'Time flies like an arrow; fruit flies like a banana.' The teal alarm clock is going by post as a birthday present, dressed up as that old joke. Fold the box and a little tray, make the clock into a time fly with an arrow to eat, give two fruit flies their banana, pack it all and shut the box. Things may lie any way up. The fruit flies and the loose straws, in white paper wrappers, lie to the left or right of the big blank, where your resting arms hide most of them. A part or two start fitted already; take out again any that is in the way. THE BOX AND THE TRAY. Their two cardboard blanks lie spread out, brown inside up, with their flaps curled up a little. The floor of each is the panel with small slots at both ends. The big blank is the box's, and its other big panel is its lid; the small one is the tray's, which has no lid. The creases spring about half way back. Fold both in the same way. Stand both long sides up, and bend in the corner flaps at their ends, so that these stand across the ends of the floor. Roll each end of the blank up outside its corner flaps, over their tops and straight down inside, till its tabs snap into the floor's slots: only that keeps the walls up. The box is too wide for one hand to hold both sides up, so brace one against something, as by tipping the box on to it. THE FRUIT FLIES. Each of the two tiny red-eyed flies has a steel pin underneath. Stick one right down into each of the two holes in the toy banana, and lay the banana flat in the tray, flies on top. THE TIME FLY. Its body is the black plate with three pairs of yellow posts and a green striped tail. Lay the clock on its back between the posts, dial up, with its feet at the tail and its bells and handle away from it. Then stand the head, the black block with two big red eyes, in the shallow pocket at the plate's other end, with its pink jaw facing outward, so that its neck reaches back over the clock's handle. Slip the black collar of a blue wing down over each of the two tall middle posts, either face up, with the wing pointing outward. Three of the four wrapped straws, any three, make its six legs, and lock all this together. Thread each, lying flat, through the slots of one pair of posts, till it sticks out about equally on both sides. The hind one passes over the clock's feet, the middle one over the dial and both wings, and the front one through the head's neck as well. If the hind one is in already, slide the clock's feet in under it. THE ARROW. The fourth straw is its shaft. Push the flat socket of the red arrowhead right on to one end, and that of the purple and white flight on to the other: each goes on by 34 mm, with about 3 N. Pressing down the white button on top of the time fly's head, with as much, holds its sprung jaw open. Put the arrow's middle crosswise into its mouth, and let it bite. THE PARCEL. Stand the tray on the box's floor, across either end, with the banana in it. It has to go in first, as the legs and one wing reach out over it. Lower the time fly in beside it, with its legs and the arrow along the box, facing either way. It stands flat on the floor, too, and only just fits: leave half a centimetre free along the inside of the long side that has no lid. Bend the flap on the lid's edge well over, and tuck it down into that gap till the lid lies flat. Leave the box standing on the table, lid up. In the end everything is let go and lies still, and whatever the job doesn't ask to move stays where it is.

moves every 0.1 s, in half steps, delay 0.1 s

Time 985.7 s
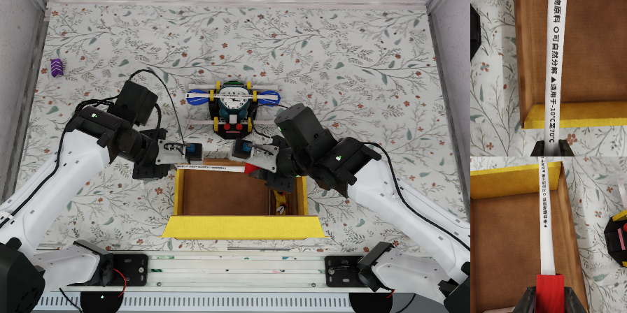C572 R510686305440579511516498599026 L468692308540591499494502400010

R525524520501520487500 L465510502496486516500
R525522520501520485500 L465510502496486516500
R525522520501518485500 L465510502496486516500
R525522520501518485500 L465510502496486516500
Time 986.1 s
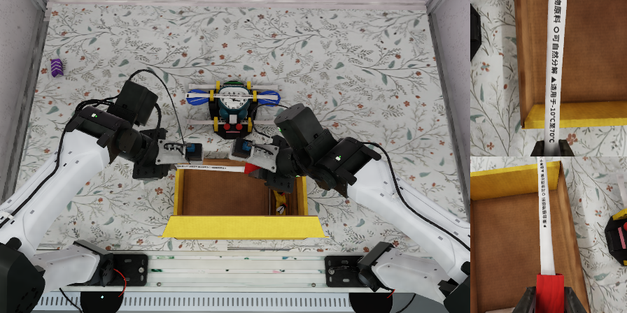C572 R510686305440579511517499598026 L468692308540591499494502400010

R525522520501518485500 L468510499496488516500
R525520518501518485500 L471510498496488516500
R528520517501518485500 L473510498497490514500
R528520517501518485500 L474508496497490514500
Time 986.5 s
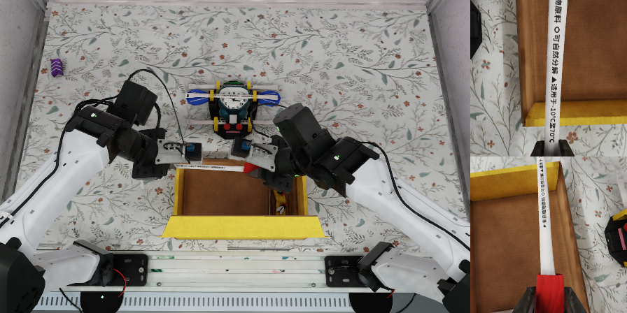C572 R509686305440579511518499598026 L467692309540592500495502400010

R528520517501518485500 L474508496497490514500
R528520517501518485500 L474510496497490514500
R528520517503518486500 L475508497497490514500
R528520517503518486500 L474508496497490514500
R528520517503516486500 L475508497497490514500
R528518517503516486500 L475508497497490514500
R528518517503516486500 L475508497497490514500
